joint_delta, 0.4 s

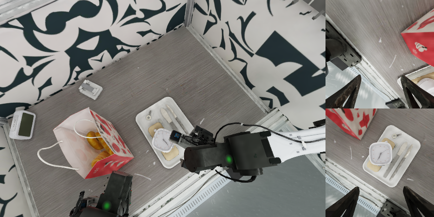R joints 65 63 59 -63 13 29, 137 -102 185, 35 24 -91, 55 -84 0, 91. L joints -48 68 56 -79 -2 -104, 119 183 138, 1 4 -100, 83 -56 -1, 83. Camera 149 -10 747, 27 -17 -95, -55 -83 -1

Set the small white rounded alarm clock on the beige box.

R499504492501500495501 L500500500500500500501
